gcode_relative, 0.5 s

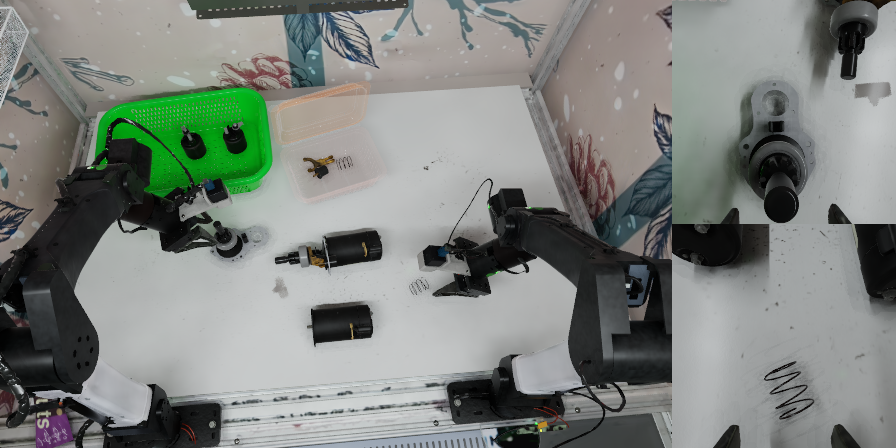R 219 -216 46, -2 64 -76, 100 0 -3, 49. L 334 217 112, 9 -49 -87, -97 -25 4, 48. Camera -43 -7 847, 45 -3 -89, -8 -100 -1

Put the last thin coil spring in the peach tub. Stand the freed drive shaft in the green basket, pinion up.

T1 G91 G1 X-2.5 Y12.5 Z-13.6 A0.1 B-0.2 C-1.0 S49.8
T2 G91 G1 X-3.0 Y-8.5 Z-15.9 A0.3 B0.4 C0.5 S48.0
